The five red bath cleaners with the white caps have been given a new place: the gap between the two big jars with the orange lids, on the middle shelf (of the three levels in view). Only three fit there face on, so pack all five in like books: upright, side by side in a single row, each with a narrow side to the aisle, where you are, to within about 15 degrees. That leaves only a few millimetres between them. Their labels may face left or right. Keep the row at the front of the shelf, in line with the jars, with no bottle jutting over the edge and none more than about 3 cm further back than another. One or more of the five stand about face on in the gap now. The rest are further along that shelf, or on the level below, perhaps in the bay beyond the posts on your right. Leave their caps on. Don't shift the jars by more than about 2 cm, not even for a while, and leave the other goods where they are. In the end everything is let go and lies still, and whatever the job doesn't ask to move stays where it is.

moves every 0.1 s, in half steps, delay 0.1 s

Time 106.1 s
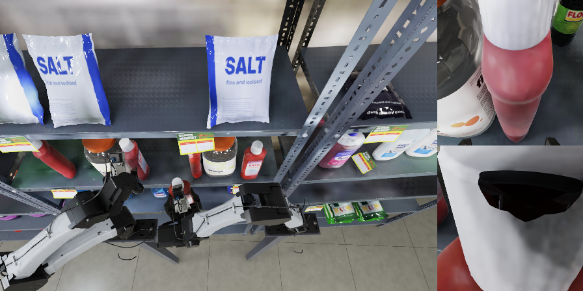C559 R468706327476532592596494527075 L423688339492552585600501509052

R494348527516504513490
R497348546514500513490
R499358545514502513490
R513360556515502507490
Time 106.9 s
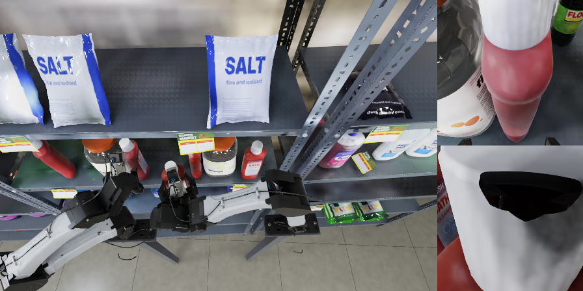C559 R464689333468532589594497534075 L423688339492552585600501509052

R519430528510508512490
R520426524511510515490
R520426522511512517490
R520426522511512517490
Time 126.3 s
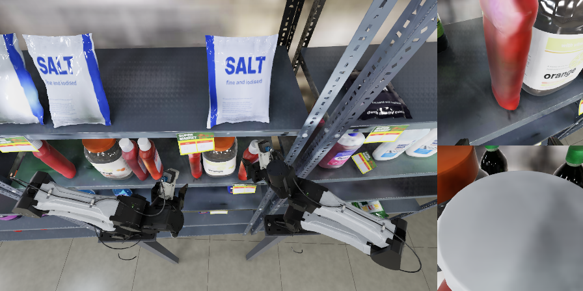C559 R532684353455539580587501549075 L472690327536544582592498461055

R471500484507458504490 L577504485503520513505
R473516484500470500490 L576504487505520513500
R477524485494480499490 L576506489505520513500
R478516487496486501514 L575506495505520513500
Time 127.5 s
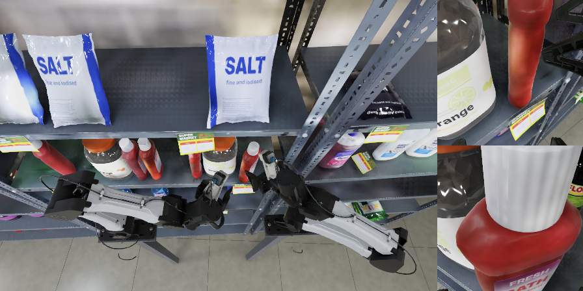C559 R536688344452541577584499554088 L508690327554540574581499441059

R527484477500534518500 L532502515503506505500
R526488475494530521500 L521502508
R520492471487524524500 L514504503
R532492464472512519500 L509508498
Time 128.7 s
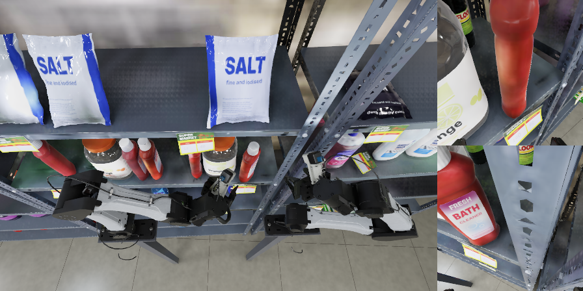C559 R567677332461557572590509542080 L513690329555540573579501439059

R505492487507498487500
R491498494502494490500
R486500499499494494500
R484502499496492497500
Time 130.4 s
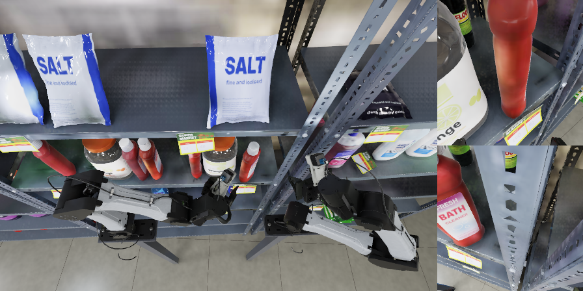C559 R569675331469557576593501538080 L513690329556540573579501439059

hold
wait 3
L519502516500498500509
L538504534500498500509
L551504551500498500509
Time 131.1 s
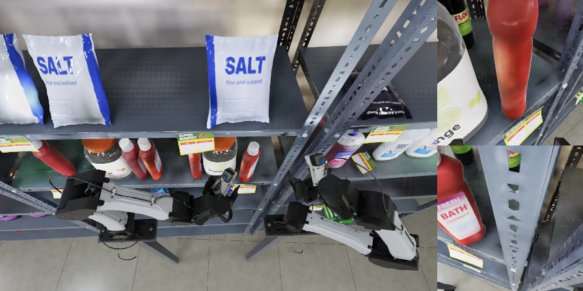C559 R569675331468557575592501539080 L516691332554540574580501440068

L556504556500498500505
L539502537
L536500534500500500500
L535498538500498500500
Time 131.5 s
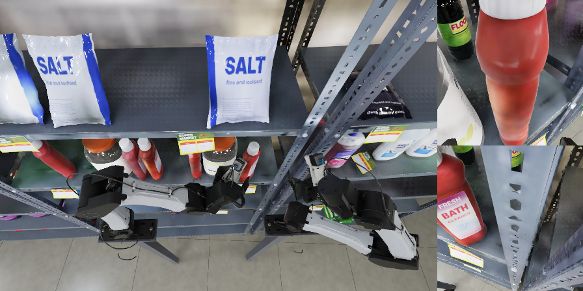C559 R569675331468558575592501539080 L522692340552541575582502442072

L537496546
L534500544
L528500534500500500500
L525500528
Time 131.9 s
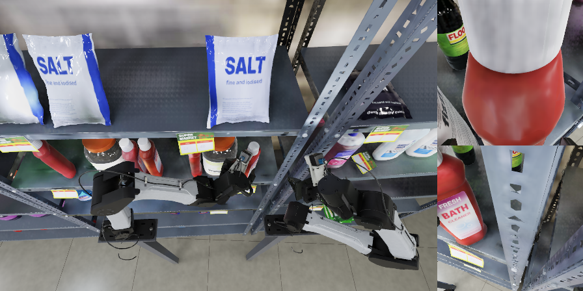C559 R569675331467557575592501539080 L528692348550541576583502444072

L520500522
L516500520500500498500
L509502514
L502502509
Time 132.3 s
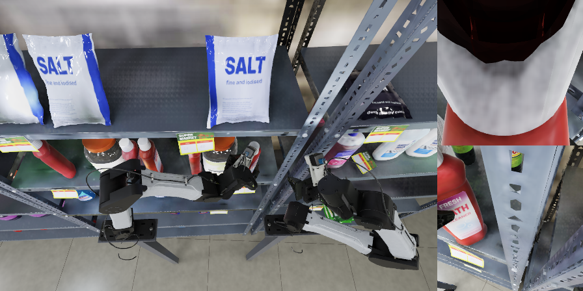C559 R569675331467557575592501539080 L531691351551541576583501444072

L499504506500498500460
L499504506500500500460
L499504504500500500460
L500504502500500500460
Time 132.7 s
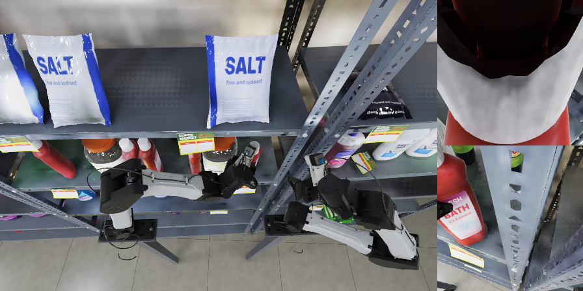C559 R569675331467557575592501539080 L531691352551540576583501444044

L499504504500500500460
L499504504500500500460
L501480506501498494490
L504454509505496487490
L500428508506494483490
L496404509508492479490
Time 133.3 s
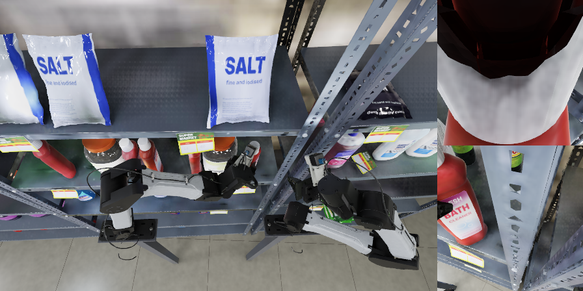C559 R569675331467557575592501539080 L531691352551540576583501444043

L480408496508490481490
L464414485508486483490
L452412468508486481490
L444410456509486475490
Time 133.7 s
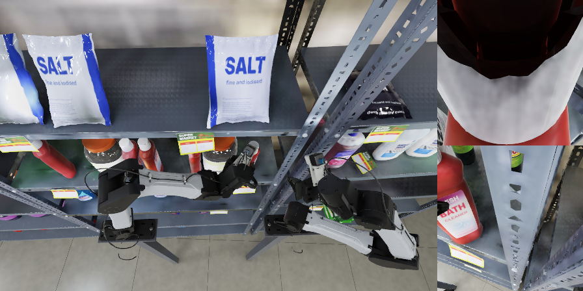C559 R569675331467557575592501539080 L529690351548543576583504445043

L437412440510486473490
L429414437508482473490
L439420457507480475490
L432422466510474473490
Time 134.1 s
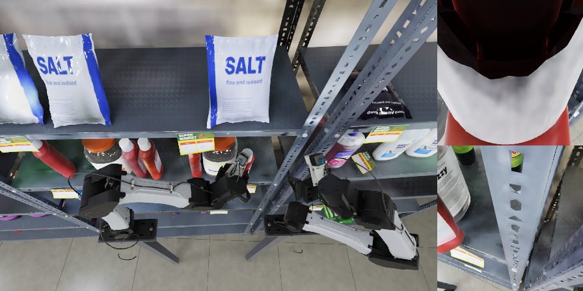C559 R569675331467557575592501539080 L523686340549542576583503445043

L419426467511470474490
L412430464511468476490
L407430467512466472490
L404430472513464468490
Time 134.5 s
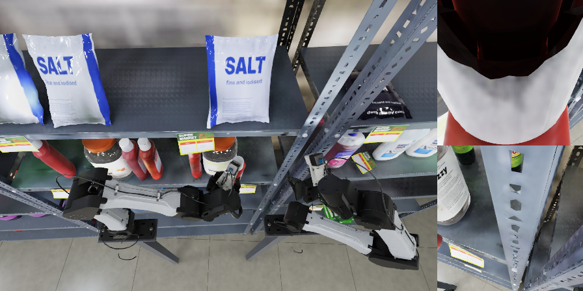C559 R569675331467557575592501539080 L514684332544542579586505449043

L404434478515464468490
L401436486517466469490
L396438491517466467490
L403440496517468467490
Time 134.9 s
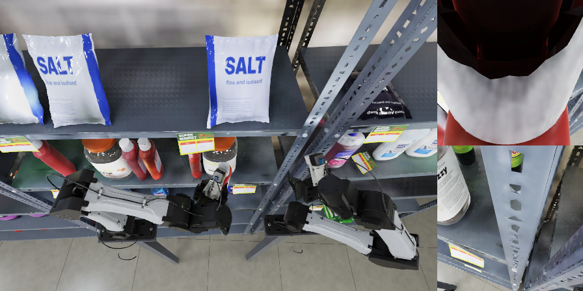C559 R569675331467557575592501539080 L502682326537542583590506457043

L404440501520470463490
L402442500520472463490
L412444502521476466490
L414446509522478462490
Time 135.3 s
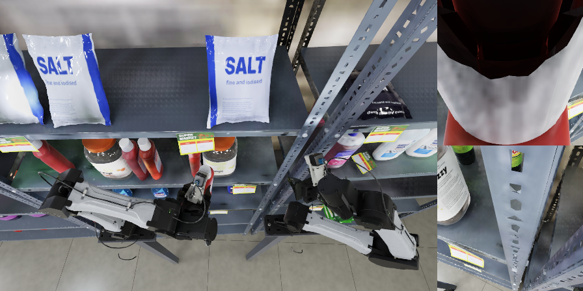C559 R569675331468558575592501539080 L488681323530541586593506465043

L412448511524482462490
L420450512525484468490
L425452517525486468490
L426454522524488470490
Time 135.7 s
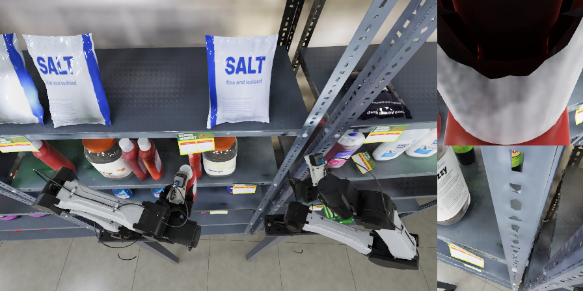C559 R569675331468558575592501539080 L475680323524540588596505472043

L432456523524492472490
L443460529524490474490
L455462532525490479490
L456466536527490487490
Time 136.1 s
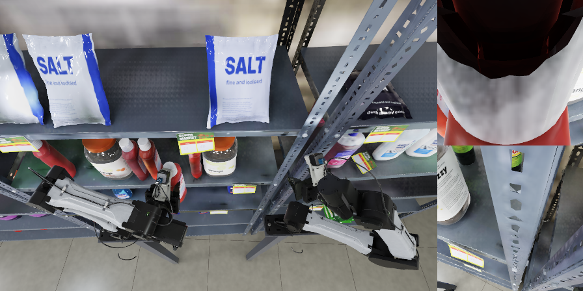C559 R569675331468558575592501539080 L463680325518540590598501479043

L460466535527492489490
L467466532526494491490
L474466527526498491490
L480466529528498493490
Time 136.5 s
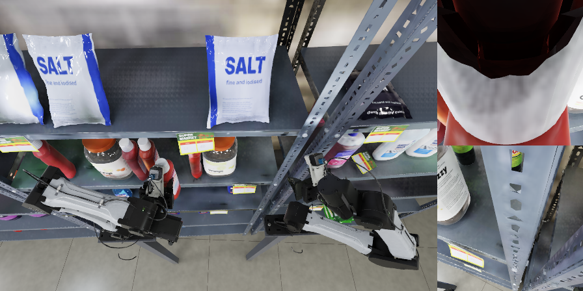C559 R569675331468558575592501539080 L458680328514540591599501485043

L484466529528498493490
L486466530529496496490
L486466530531498498490
L486466530531496498490
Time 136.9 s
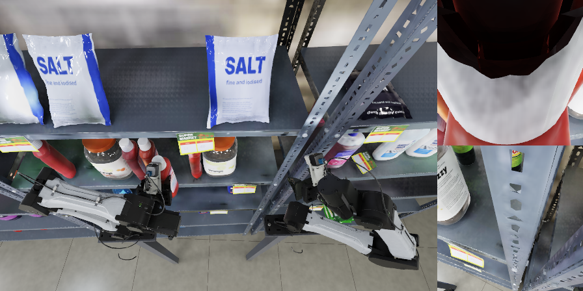C559 R569675331468558575592501539080 L456680330511540591599499489043

L486464528531498498490
L489462522531500498490
L492460519531502498490
L492460517531502498490
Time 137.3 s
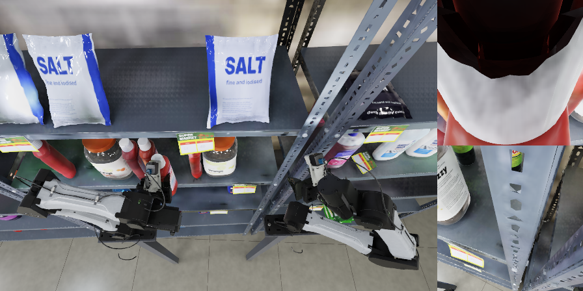C559 R569675331468558575592501539080 L455680332508540591600500491043

L492462517531502496490
L492462517532502494490
L492460517532500494490
L492460517529500496490
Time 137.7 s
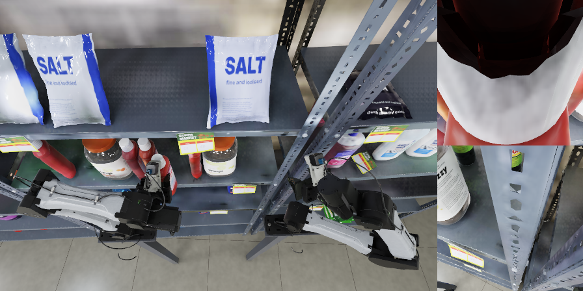C559 R569675331468558575592501539080 L455681332509540591600500490043

L494460517530500494490
L494460517530502494490
L494460517529502496490
L492460517529500496490
L491462516531500498490
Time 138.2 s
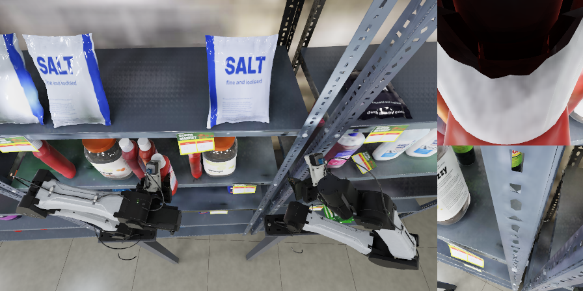C559 R569675331468558575592501539080 L455680332509540591599500490043

L493462515529500496490
L493462515529500496490
L492478521524498505490
L489494526518496512490
L486498538518492514490
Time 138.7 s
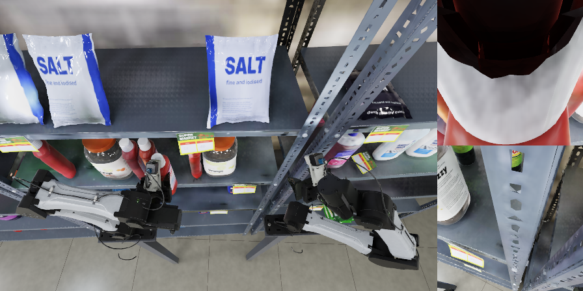C559 R569675331468558575592501539080 L455681333507540591600500492043

L481496545520490514490
L477492550522488515490
L473490554522488515490
L471492551520488514490
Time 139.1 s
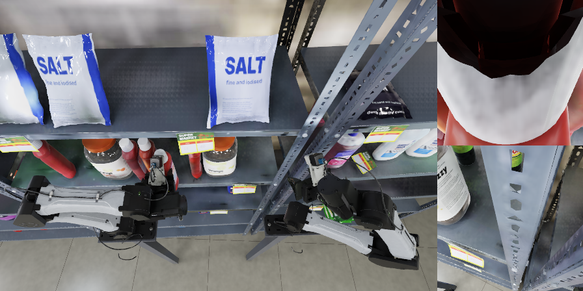C559 R569675331468558575592501539080 L456685340501542591600499499043

L468492548517488516490
L466492544515488515490
L469492543516488513490
L470490539514488511490
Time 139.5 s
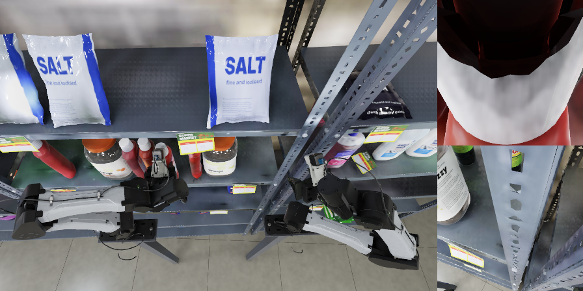C559 R569675331468558575592501539080 L455687346497542591600500503043

L469488532514490511490
L471486523513490509490
L472486519513492507490
L474484519514490503490
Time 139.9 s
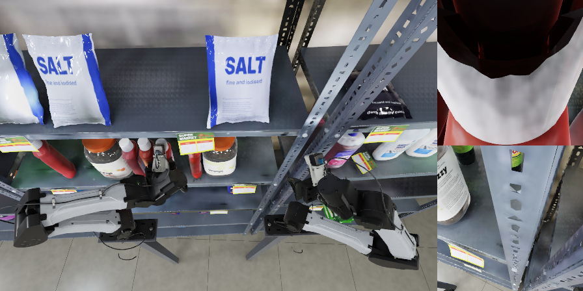C559 R569675331468558575592501539080 L453689351494542591600503505043

L474484519514490503490
L470482518514488501490
L470482518515488499490
L471480512515488499490
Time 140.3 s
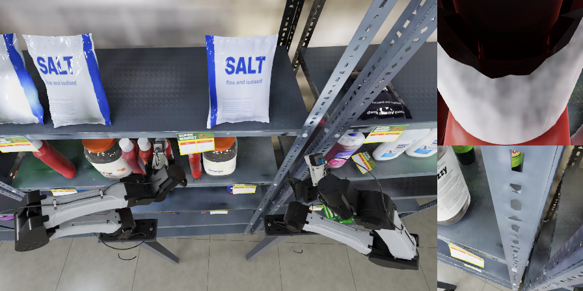C559 R569675331468558575592501539080 L452689354493542591600503506043

L474480507515490499490
L479478504515492499490
L479476504515490499490
L477476503515490499490
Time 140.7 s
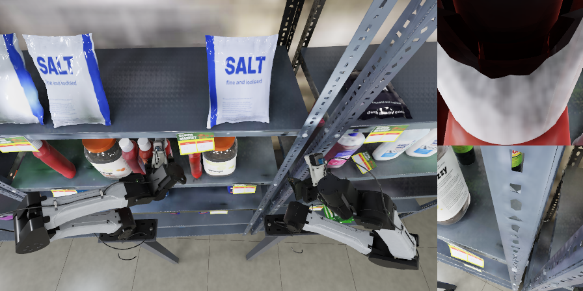C559 R569675331468558575592501539080 L452690355493542590600504506043

L477476503515490497490
L477476503515490497490
L479476502515488497490
L479476502515488497490
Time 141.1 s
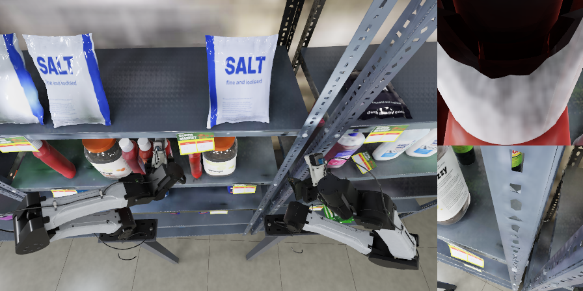C559 R569675331468558575592501539080 L452690355493542590600504505043

L479476502515488497490
L475478503515488497490
L471480502517488497490
L469486502515488499490
L469490500515488499490
L482494500508494500490
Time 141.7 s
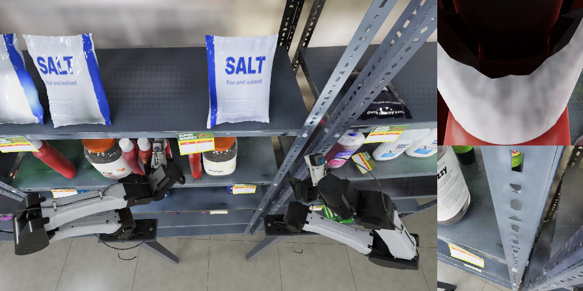C559 R569675331468558575592501539080 L451691355493542591600505506043

L494502501502500500490
L494500501502498500514
L494500501502498500508
L494500501502498500506
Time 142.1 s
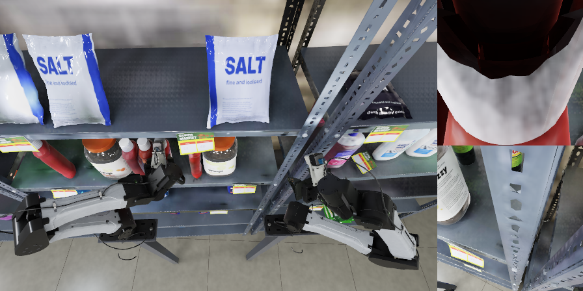C559 R569675331468558575592501539080 L451691355493542591600505505048

L494500499
L494500499
L494500499
L494500499
L491492486505496495500
L490486471508494489500
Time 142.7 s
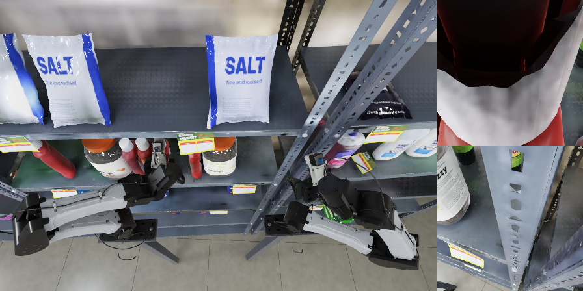C559 R569675331468558575592501539080 L451691355493542590600505505051

L492486447509498486500
L500486433510504482500
L499486424504512480500
L498486422496516481500
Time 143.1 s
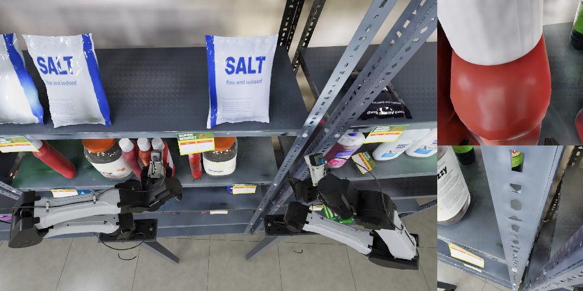C559 R569675331468558575592501539080 L449692345497544590600510499051

L465486442473512482500
L437488460450504484500
L425490477448500483504
L432498482455504493500
